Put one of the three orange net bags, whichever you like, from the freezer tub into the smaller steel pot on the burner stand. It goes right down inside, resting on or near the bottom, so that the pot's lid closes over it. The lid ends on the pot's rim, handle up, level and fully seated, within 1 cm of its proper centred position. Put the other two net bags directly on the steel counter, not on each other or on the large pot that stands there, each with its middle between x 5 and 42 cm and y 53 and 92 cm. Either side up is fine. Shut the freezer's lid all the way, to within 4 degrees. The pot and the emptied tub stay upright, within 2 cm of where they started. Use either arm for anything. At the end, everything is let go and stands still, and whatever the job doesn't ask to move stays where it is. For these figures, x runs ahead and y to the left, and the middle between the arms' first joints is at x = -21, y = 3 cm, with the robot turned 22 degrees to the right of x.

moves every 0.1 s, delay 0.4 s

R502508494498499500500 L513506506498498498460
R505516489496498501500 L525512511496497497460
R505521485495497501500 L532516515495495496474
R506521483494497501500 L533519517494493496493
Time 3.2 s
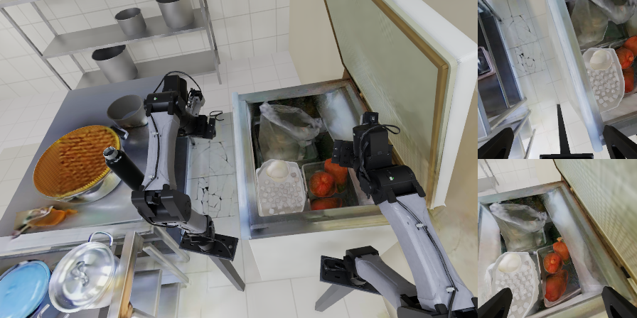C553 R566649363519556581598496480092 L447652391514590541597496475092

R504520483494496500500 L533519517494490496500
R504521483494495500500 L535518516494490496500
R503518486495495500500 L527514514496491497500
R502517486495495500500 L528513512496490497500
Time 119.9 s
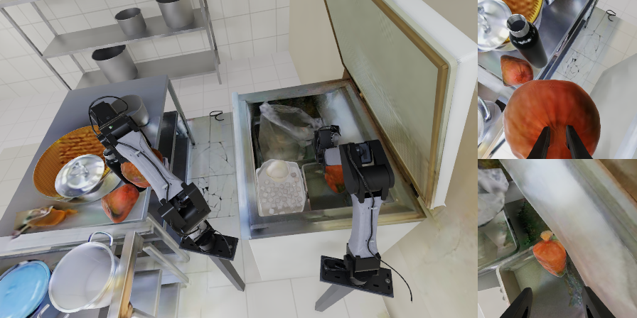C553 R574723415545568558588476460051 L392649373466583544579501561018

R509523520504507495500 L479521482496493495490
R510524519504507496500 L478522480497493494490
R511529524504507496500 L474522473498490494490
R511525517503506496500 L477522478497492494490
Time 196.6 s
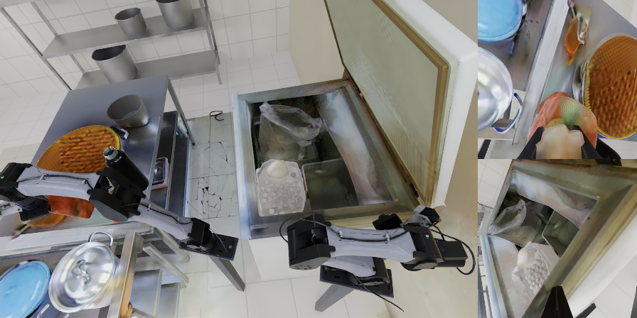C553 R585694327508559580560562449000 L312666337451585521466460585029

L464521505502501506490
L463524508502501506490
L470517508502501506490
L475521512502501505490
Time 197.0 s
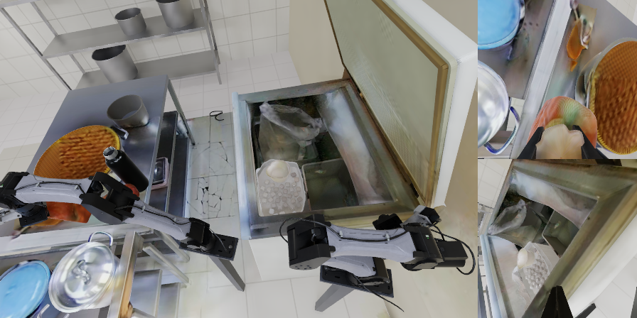C553 R585694327508559580560562449000 L303674337451585520466460585029

L478524516501501504490
L480526518501501503490
L481539521
L485550524501500498490
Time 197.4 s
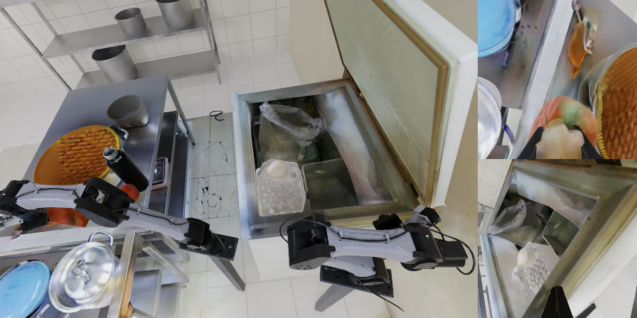C553 R585694327508559580560562449000 L297682337451585521466460585029

L489546521
L490542518
L490537514
L491535511500497501490
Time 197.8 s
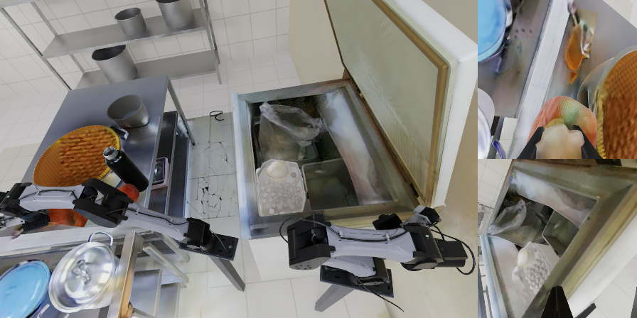C553 R585694327508559580560562449000 L292688340448583522469458585029

L492538510500497501490
L498544507499497498490
L504550505498498495490
L510554503498498492490
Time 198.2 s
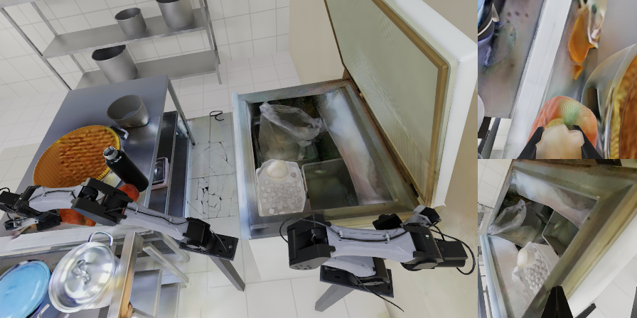C553 R585694327508559580560562449000 L292701345453585523468459585029

L516560503498499489490
L517558503497499488490
L519557502497499488490
L519557501496499487490
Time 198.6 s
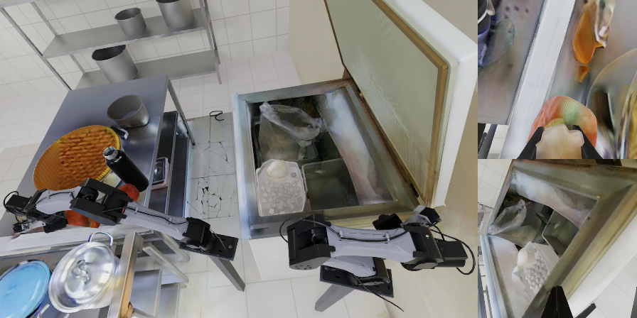C553 R585694327508559580560562449000 L291707346452585523467459585029

L519557501496499487490
L519557501496499487490
L519557501496499487490
L519557501496499487490
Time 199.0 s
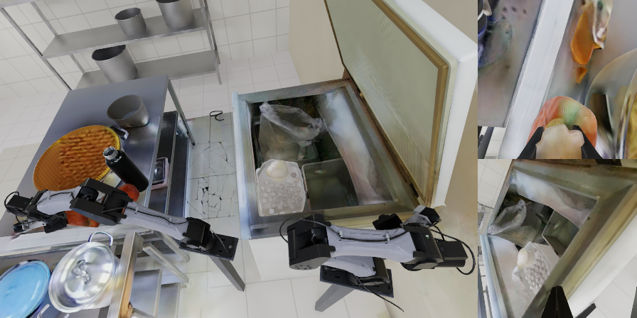C553 R585694327508559580560562449000 L290708346451584523468457584029

L519557501496499487490
L519557501496499487540
L519556501496499487540
L521557500496499486540
L524555498495499484517
L525552495495499484511
L525551494494499484500
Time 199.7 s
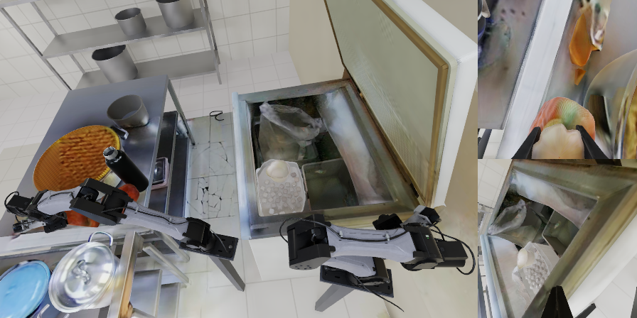C553 R585694327508559580560562449000 L289708347448582524468455584067

L526552494494500484500
L526552494494500483500
L527552494494500483500
L528535494494500485500
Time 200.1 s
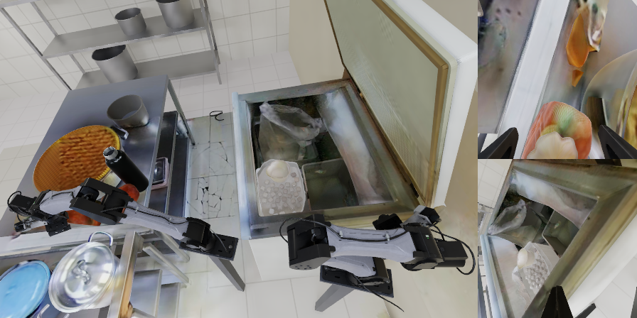C553 R585694327508559580560562449000 L288709348448581525469454583083

L529517494495500487500
L531496493495500490500
L532476493495499492500
L533457493495499494500
L533447492496499495500
L530469493495499493500
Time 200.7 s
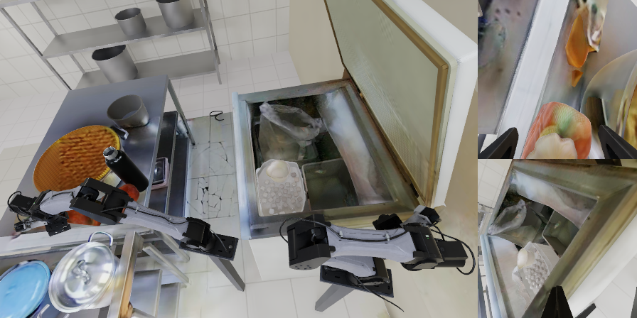C553 R585694327508559580560562449000 L288708348447581525469454583083

L528494493495499489500
L528518493495499486500
L527529493494499484500
L526529493494499484500
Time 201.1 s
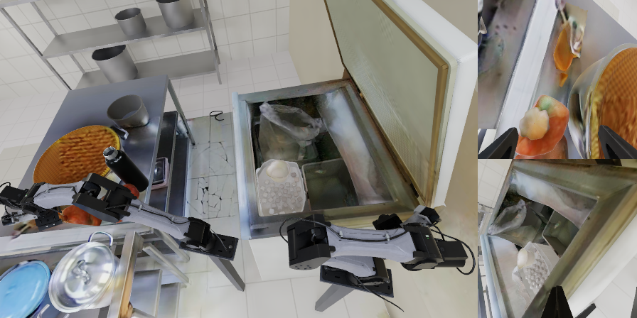C553 R585694327508559580560562449000 L290690348441576526473451583083

L526529493494499484500
L525528493494499485500
L524527493494499486500
L523526493494499486500
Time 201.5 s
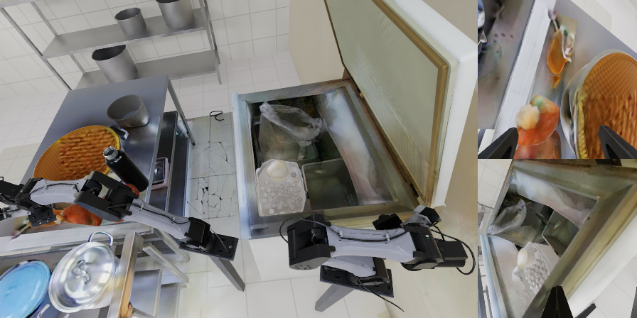C553 R585694327508559580560562449000 L290685348439575526474450582083

L523526493495499486500
L523526493495499486500
L523526493494499486500
L523526493494499486500
L523526493494499486500
L523526493494499486500
L523526493494499486500
L523526493494499486500
L522525493494499487500
L519522494495499488500
L516520494496499490500
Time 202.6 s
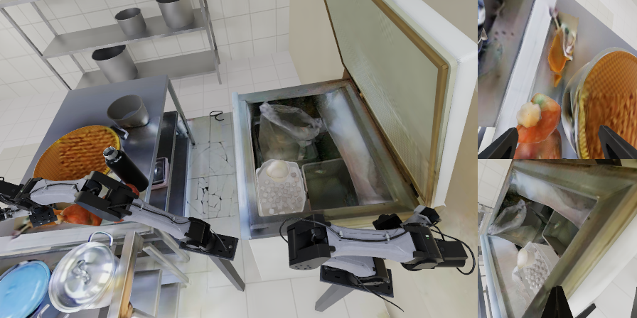C553 R585694327508559580560562449000 L291685348440576526473450582083

L514518494496499492500
L512517495496499492500
L512517495496499492500
L512517495496499492500
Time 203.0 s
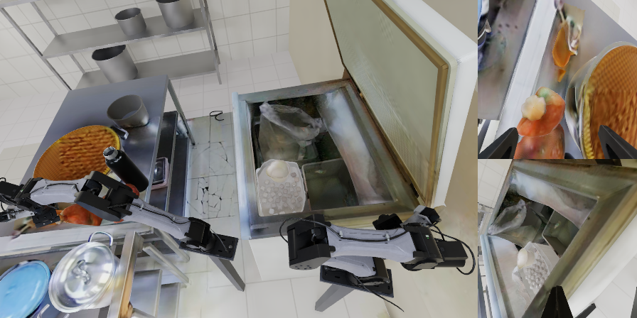C553 R585694327508559580560562449000 L294687348444579526471452583083

L512516495496499493500
L512516495496499493500
L511515495496500493500
L510515495497500493500
L510514496497500494500
L509513496497500494500
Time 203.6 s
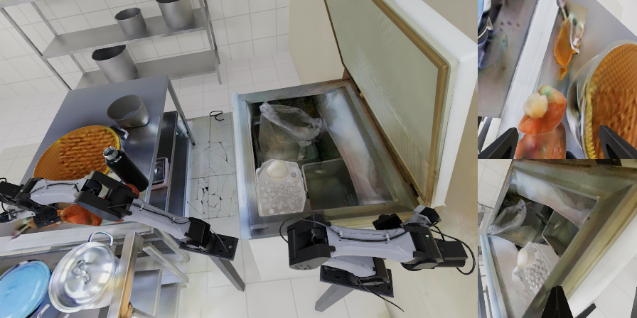C553 R585694327508559580560562449000 L294688348445580525470453583083

L508513496497500495500
L508513496497500495500
L508513496497500495500
L508513496497500495500
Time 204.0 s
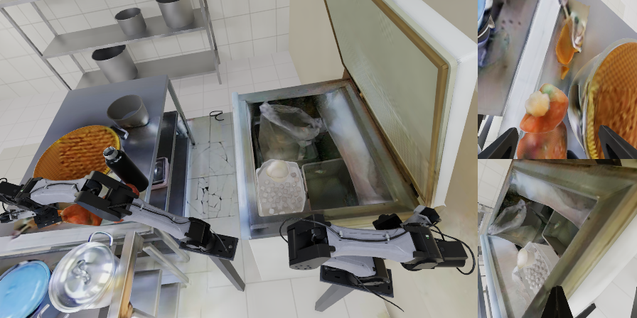C553 R585694327508559580560562449000 L295688348446581525469454583083

L508513496497500495500
L508513496497500495500
L507511497498500496500
L505508498499500497500
L503506499
L502504499
L502504499
L502504499
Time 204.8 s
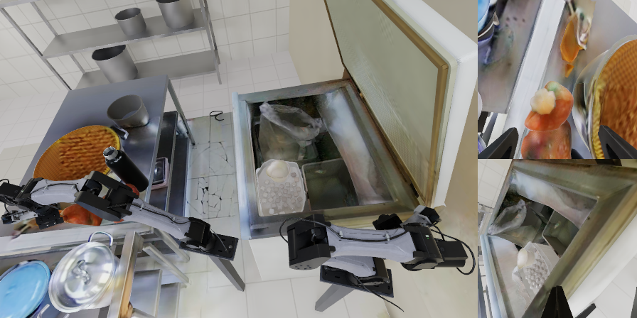C553 R585694327508559580560562449000 L296691347448582523468456584083

L502504499
L502504499
R507492499501501500500 L514497506500504501460
R513485498502503500500 L525490514500508503460
R517480498503504500500 L528479518501510507460
R518477498504504499500 L521455525503512515460
R517476499504504499500 L517445527504513520467
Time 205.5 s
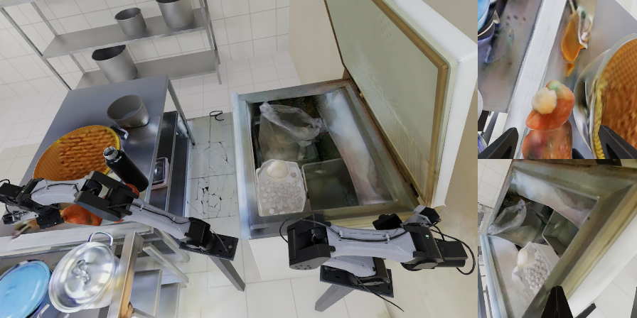C553 R585694327508559580560562449000 L297692347449583523468457584073

R517476499505504500500 L519447528505514520490
R512480500504503500500 L512458525506512516500
R513480499505503501500 L513463525506513515500
R513479499505504502500 L516464526506513515500
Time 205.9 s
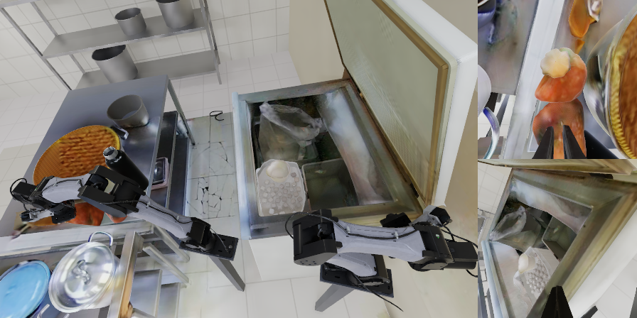C553 R590690326512558580557562447000 L311692350454585524475461588000

R516476499505505502500 L525463529506515515500
R512480500504503501500 L517461527506513515500
R512479500505504501500 L516457527507513516500
R514479499505504502500 L518459527507514515500
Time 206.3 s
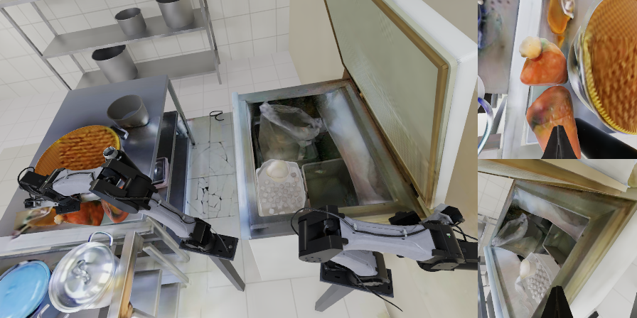C553 R595685325515556581556563446000 L320686355450581530487458590000

R517476498505505502500 L526462529506515514500
R513480499505504502500 L519464526506513513500
R512480499505504502500 L520463526506513514500
R513479499505505502500 L522463526507514514500
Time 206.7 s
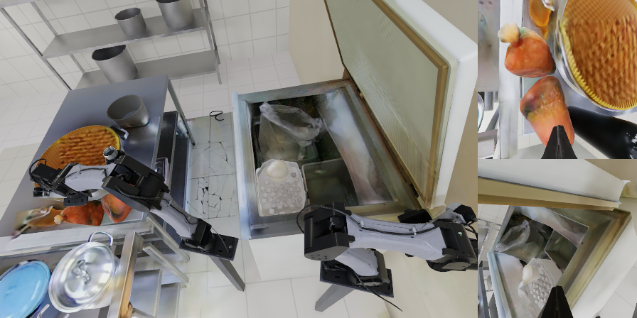C553 R599680325517555582555564446000 L328680361448577537500457590000

R517475499505505501500 L528463529506515514500
R514479499505504501500 L521464526507513513500
R515479499505505501500 L521463526507513514500
R516479498505505501500 L524465525507514513500
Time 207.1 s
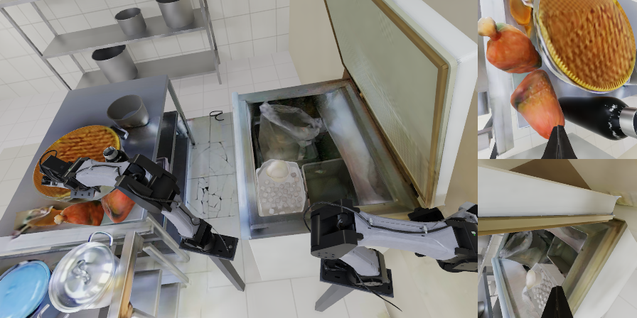C553 R603675324520553583552566446000 L338675367448573544513456589000

R519475498505505500500 L530464528507515513500
R516479498505504500500 L524465525507513512500
R516479498505504500500 L525465524507513512500
R517478498505505499500 L527467524507514511500
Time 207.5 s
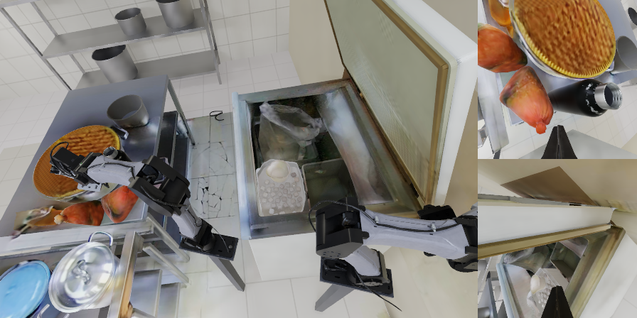C553 R607671324522551583549568446000 L347669372449569551526456586000

R520475497505505499500 L533467527507515511500
R518478498504505498500 L527469523507513510500
R520478497504505498500 L528469522507513510500
R520478497504505498500 L530471522507513509500
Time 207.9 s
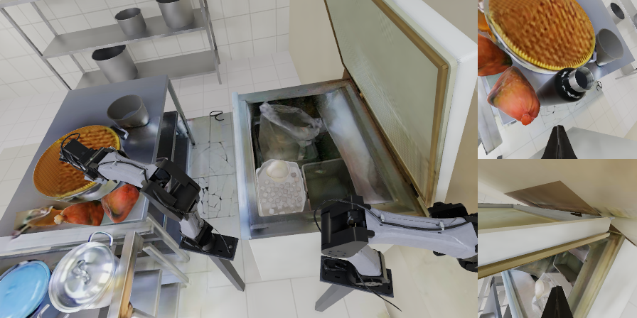C553 R611666323524549584546570446000 L356663378450565558539457582000

R523474497504505497500 L537470525507515510500
R520478498504504497500 L530472521507512508500
R519477499504503497500 L530472519507512508500
R518475500505503498500 L532473519507512508500
